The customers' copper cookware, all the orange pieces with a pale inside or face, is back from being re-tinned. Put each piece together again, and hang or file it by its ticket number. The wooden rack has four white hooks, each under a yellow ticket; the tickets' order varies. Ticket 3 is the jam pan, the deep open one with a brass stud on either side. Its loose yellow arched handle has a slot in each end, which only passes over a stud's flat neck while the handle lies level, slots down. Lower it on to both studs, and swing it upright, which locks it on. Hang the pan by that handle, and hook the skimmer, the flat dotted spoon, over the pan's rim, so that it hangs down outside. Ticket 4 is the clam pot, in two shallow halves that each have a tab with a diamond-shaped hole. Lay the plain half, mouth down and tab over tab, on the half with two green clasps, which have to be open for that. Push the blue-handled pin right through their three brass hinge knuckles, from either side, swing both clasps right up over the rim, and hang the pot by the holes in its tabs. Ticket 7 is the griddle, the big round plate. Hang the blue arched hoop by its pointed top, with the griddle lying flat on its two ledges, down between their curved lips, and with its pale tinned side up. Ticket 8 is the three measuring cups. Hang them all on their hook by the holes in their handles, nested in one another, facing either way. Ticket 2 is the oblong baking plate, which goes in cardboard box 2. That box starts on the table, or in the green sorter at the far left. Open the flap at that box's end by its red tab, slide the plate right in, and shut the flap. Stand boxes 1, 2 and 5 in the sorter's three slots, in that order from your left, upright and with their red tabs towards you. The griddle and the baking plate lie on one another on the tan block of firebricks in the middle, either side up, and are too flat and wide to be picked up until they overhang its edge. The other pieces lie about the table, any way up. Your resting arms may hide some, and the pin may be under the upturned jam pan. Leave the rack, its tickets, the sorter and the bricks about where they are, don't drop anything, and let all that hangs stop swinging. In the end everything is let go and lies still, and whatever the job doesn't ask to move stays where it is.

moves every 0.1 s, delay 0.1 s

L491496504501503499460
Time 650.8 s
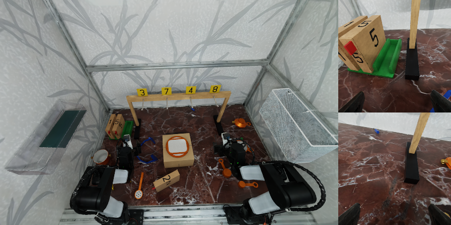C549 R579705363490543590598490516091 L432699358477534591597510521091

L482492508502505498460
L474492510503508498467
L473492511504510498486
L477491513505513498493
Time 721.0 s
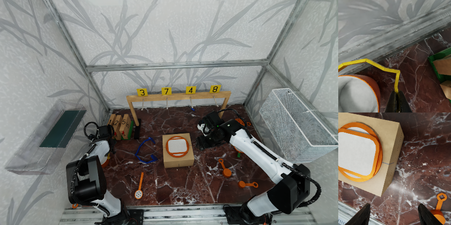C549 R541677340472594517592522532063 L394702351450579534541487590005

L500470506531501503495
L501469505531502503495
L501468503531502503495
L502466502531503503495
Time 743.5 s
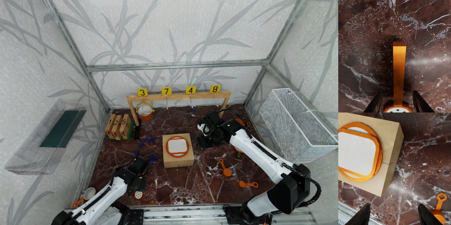C549 R541677340472594517592522532063 L455714299500599512600501492043

L500501502
L500501502
hold
hold
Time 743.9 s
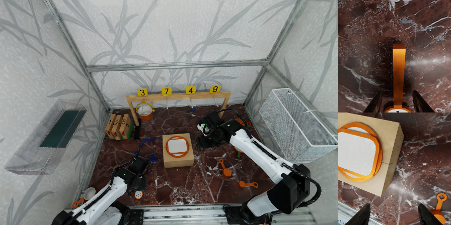C549 R541677340472594517592522532063 L455714300501599512600500492043

hold
hold
hold
L500501499500500500460
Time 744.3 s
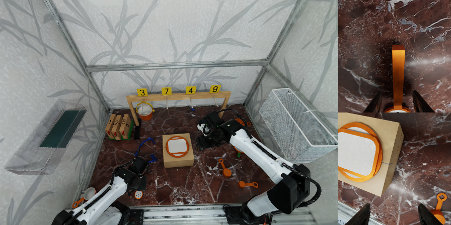C549 R541677340472594517592522532063 L455714300501599512600500492043

L500500499500500500460
L500500500500500500478
L500500500500500500489
L500500500500500500489
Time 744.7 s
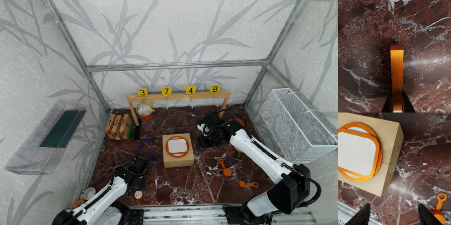C549 R541677340472594517592522532063 L455714300501599512600500492011

L500500500500500500489
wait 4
L497482497
L494463493
L497453507509500500490
L502453522516500500490
L501464527520499501490
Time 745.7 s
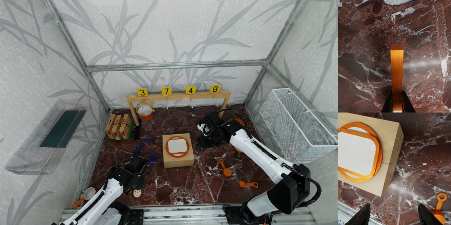C549 R541677340472594517592522532063 L455703302503598521600498492011

L501469530522498502490
L501469533526498501490
L503465538530497499490
L504464541532496498490
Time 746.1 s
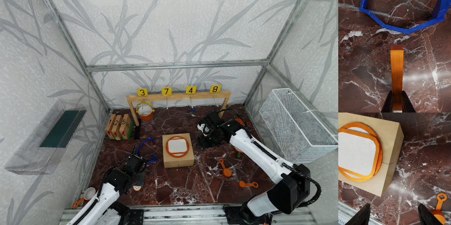C549 R541677340472594517592522532063 L455697309501592540600502492011

L504464540532496498490
L503466539532496498490
L503465539532496498490
L503461538533496498490
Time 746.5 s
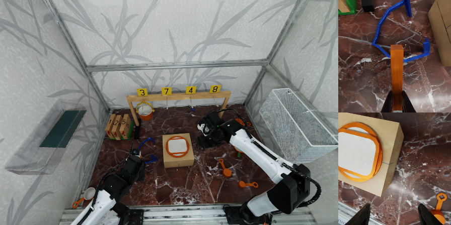C549 R541677340472594517592522532063 L455690317501578563600503495011

L505457537534497498490
L504453538535497498490
L503450538535497498490
L503447543535497497490
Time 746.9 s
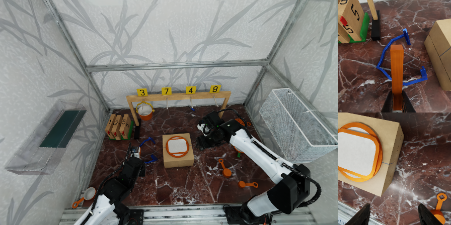C549 R541677340472594517592522532063 L456684326500559581600505496011

L504444546536497497490
L504446551535497496490
L506451552534497496490
L506454545531498496490
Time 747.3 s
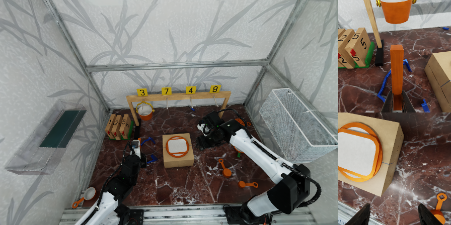C549 R541677340472594517592522532063 L456677339498538593600506500011

L508453544531499495490
L508450545532500494490
L509452549532500494490
L508455535527501494490
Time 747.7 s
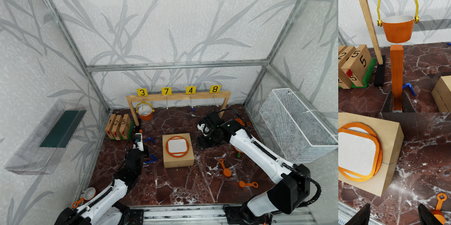C549 R541677340472594517592522532063 L457677353496523597600507503011

L509450535527501494490
L509445536528501493490
L509452538526501494490
L508460532523501495490
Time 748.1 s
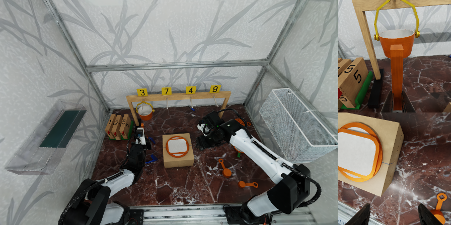C549 R541677340472594517592522532063 L459674364496510599600506504011

L506461519519501495490
L504463516517501496490
L502468514514501496490
L502476516511501497490
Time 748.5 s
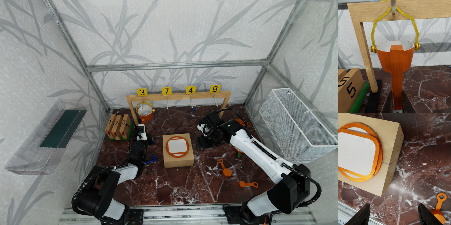C549 R541677340472594517592522532063 L460671369496501600600504504011

L502481514509501497490
L503481513509502498490
L503481512509502498490
L502481512508501498490
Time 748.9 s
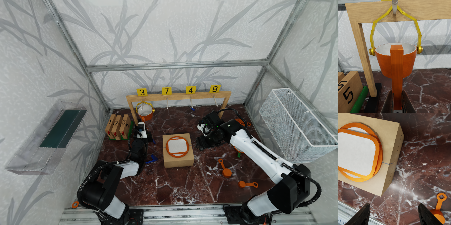C549 R541677340472594517592522532063 L459672372496500600600504504011

L503481512508501497490
L503480509508501497490
L502481507508501497490
L502481504508501498490
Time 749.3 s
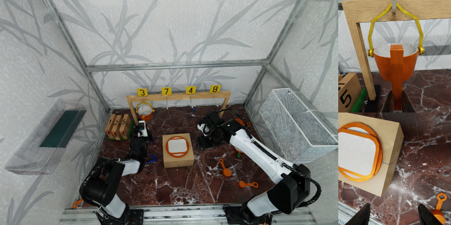C549 R541677340472594517592522532063 L459672374496500600600504504011

L502480504508501498490
L502480504508501498490
L502481504507501498490
L502483503506501498490
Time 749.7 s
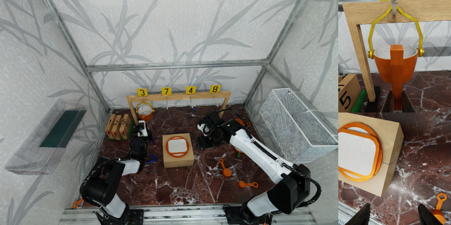C549 R541677340472594517592522532063 L459670375496497600600503504011

L501488502504501498490
L501494501
L500498500
hold
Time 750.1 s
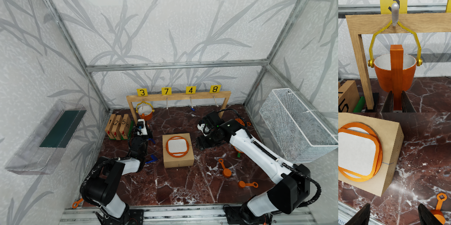C549 R541677340472594517592522532063 L460667376497493600600501503011

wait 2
L500501505
L500501508
L500502511
L500505507
L500506507
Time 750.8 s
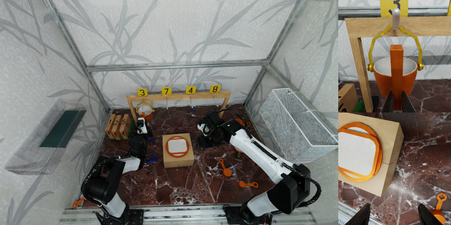C549 R541677340472594517592522532063 L460667378497492600600501503011

L500505507
L500505509
L500506509
L500506506
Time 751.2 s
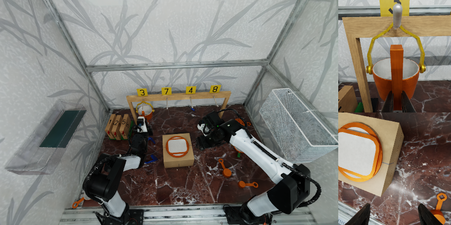C549 R541677340472594517592522532063 L459666380497492600600501503011

L501506504
L501506502
L501506502
L501507501
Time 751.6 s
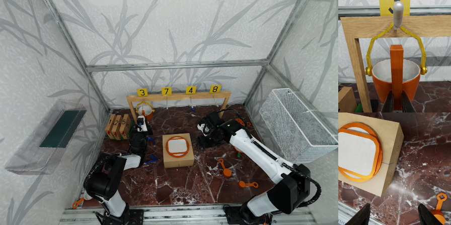C549 R541677340472594517592522532063 L459666381497491600600501503011

L501507501
L501507501
L501505501
L500503500
hold
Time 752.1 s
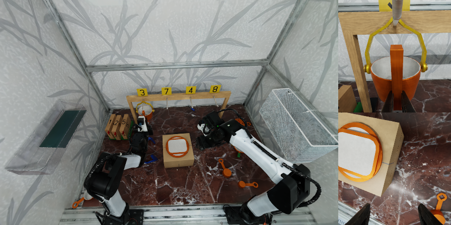C549 R541677340472594517592522532063 L459668381497493600600501503011

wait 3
L500505501
L500510502
L500515502
L499513502
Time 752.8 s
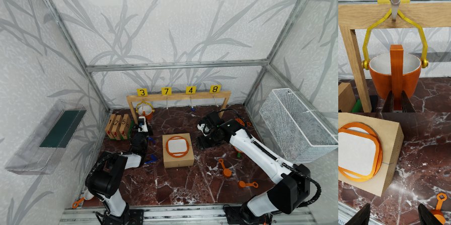C549 R541677340472594517592522532063 L460672382497496600600502503011

L498505500
L498502499503500499490
L498501498503500499490
L498504499
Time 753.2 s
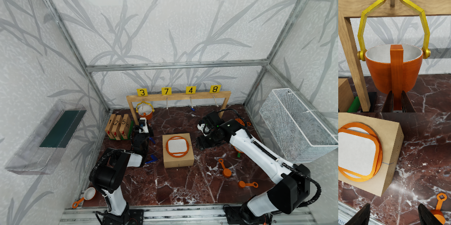C549 R541677340472594517592522532063 L460675383498496600600502502011

L498507499
L498508499
L498507498
L498503497
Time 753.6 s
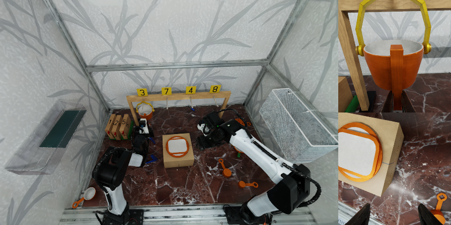C549 R541677340472594517592522532063 L460678383498496600600502502011

L498500497
L497499497
L497500497
L497500497
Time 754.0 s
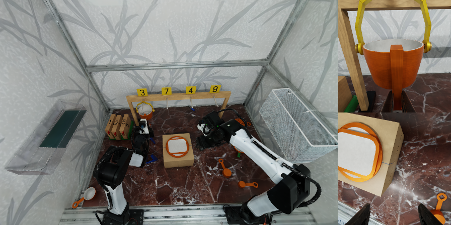C549 R541677340472594517592522532063 L460677383498495600600501502011

L498500497
L498501497
L498502498
L499502499
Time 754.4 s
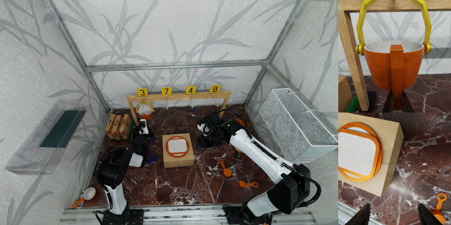C549 R541677340472594517592522532063 L459677383498494600600501503011

hold
hold
hold
hold
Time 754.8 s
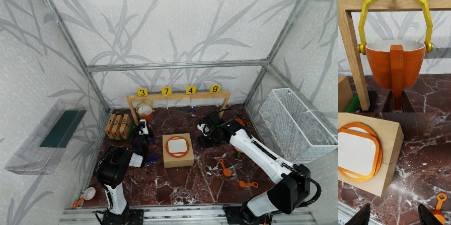C549 R541677340472594517592522532063 L459678383497494600600501503011

L500503498
L499506497
L500505498500500500517
L500503499500500500517
L500500500500500500514
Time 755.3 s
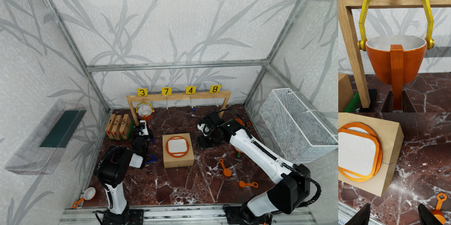C549 R541677340472594517592522532063 L459679382497494600600501503026

hold
hold
hold
L502500485
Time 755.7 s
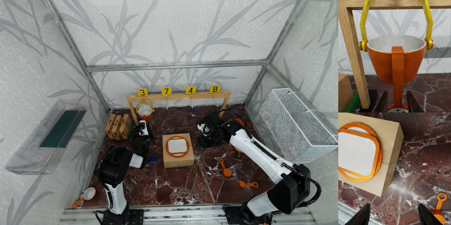C549 R541677340472594517592522532063 L459679382497494600600501503027

L503498470
L503494470
L491486475501500499500
L476487481499499499500
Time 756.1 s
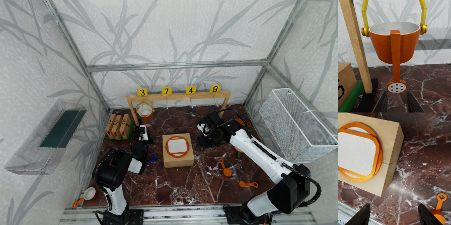C549 R541677340472594517592522532063 L459682374499498600600502501027

L469496481496499499500
L465501486492500500500
L466506489489503500500
L464509491487504500500
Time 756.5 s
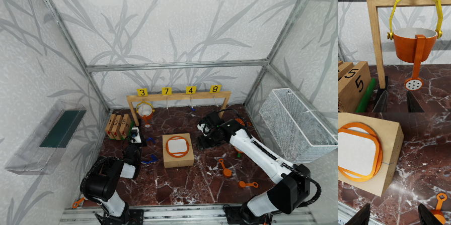C549 R541677340472594517592522532063 L446680368495502600600502505027

L465512490485505500500
L468516490484506500500
L476516491485507500500
L476517490484507501495
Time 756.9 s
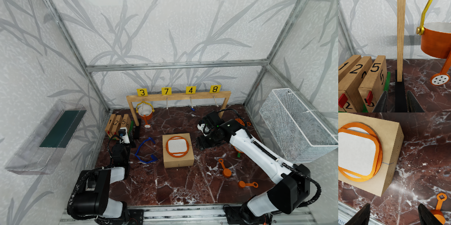C549 R541677340472594517592522532063 L431681365494513599600501506027

L475516490484507501495
L479509493487506501500
L479504495489506501500
L481502496490507502500
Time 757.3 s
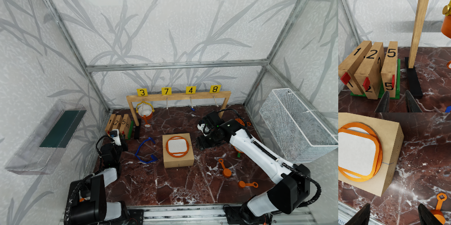C549 R541677340472594517592522532063 L422685362496526596600500504023

L478501496490506502500
L489498497493506502500
L493497498495506502500
L494497498496505502500
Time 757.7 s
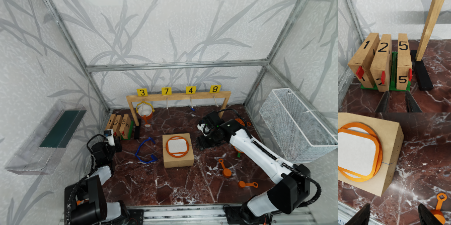C549 R541677340472594517592522532063 L415687360499535594600499502023

L490495499496504502500
L490494501497503502500
L492495501497503502500
L493496501497503502500
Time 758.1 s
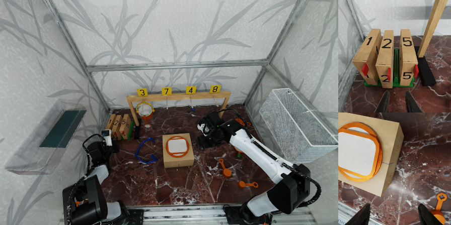C549 R541677340472594517592522532063 L411687359499538592600499501023

L493497501497503502500
L493498501497503502500
L494499501498503502500
L497498502498503501500
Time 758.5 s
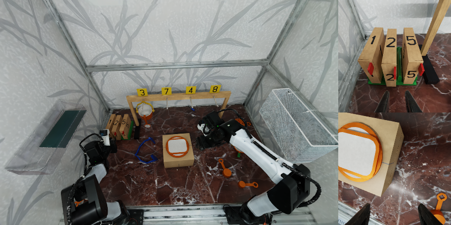C549 R541677340472594517592522532063 L408688359500540591600500500023

L499497502
L500495503
L500494503
L499495503
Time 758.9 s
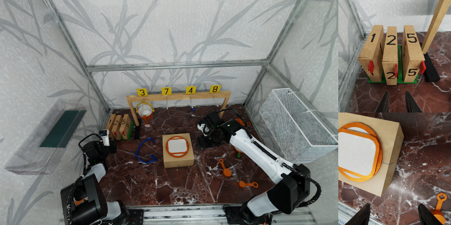C549 R541677340472594517592522532063 L408688359501542591600499499023

L499494503
L499495502
L500498501
hold
